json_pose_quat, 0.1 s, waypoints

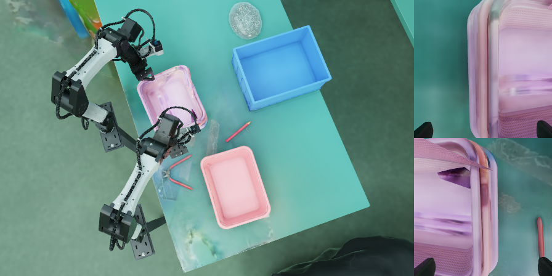R 277 66 158, 31 27 -91, 9 -96 -25, 92. L 245 363 144, 34 -23 -91, 10 -96 27, 94. Camera 312 -196 1362, 6 18 -98, 95 -32 0
{"right": {"position": [0.277, 0.066, 0.158], "rotation": [0.134, -0.977, -0.026, -0.164], "gripper": 0.092}, "left": {"position": [0.245, 0.363, 0.144], "rotation": [0.128, 0.975, 0.073, 0.166], "gripper": 0.094}}

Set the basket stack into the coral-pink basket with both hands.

{"right": {"position": [0.297, 0.087, 0.100], "rotation": [0.135, -0.978, -0.026, -0.158], "gripper": 0.093}, "left": {"position": [0.267, 0.354, 0.095], "rotation": [0.122, 0.976, 0.071, 0.168]}}
